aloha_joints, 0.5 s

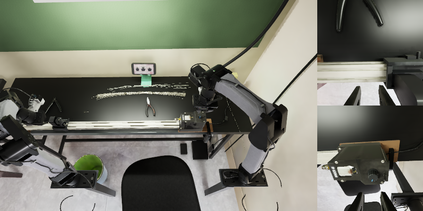R joints 35 105 101 -87 0 38, 270 -207 168, -3 0 -100, -5 -100 0, 26. L joints 40 94 68 -54 10 39, 266 588 83, 22 -2 -97, 0 -100 2, 28. Camera -141 -15 909, 51 1 -86, -1 -100 -2
[0.690, 1.641, 1.193, -0.948, 0.171, 0.673, 0.30, 0.605, 1.824, 1.766, -1.523, -0.005, 0.655, 0.29]

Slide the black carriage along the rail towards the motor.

[0.690, 1.636, 1.202, -0.948, 0.175, 0.674, 0.31, 0.605, 1.830, 1.783, -1.527, 0.009, 0.652, 0.29]
